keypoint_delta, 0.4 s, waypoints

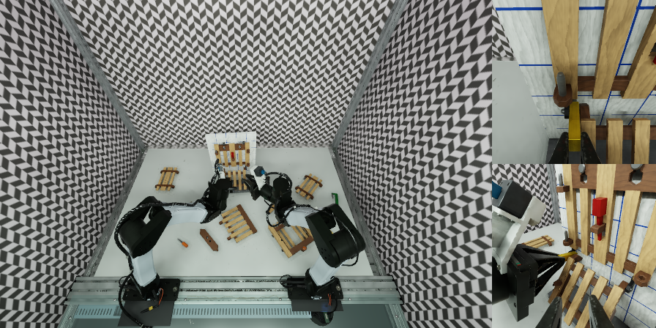R -8 702 496, -76 9 65, 65 3 76, 21. L -122 748 547, -7 28 96, 100 1 7, 9. Camera 887, -1 77 63, 100 1 0

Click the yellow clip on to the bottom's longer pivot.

R500500500497499497503500504 L499500499526497503480498500
